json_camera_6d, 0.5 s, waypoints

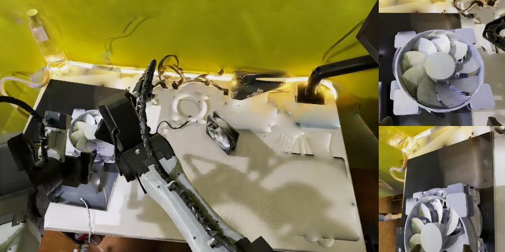R -172 -9 703, -44 -26 86, 77 38 51, 35. L -250 56 672, 14 -32 94, 99 14 -9, 79. Camera 754, 0 -52 -85
{"right": {"position": [-0.172, -0.009, 0.703], "rotation": [0.461, -0.887, -0.031, 0.773, 0.384, 0.505], "gripper": 0.035}, "left": {"position": [-0.250, 0.056, 0.672], "rotation": [0.104, -0.936, -0.338, 0.985, 0.143, -0.094], "gripper": 0.079}}

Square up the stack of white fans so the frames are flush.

{"right": {"position": [-0.172, -0.009, 0.703], "rotation": [0.461, -0.887, -0.031, 0.773, 0.384, 0.505], "gripper": 0.034}, "left": {"position": [-0.248, 0.062, 0.666], "rotation": [0.046, -0.934, -0.355, 0.997, 0.063, -0.037], "gripper": 0.080}}
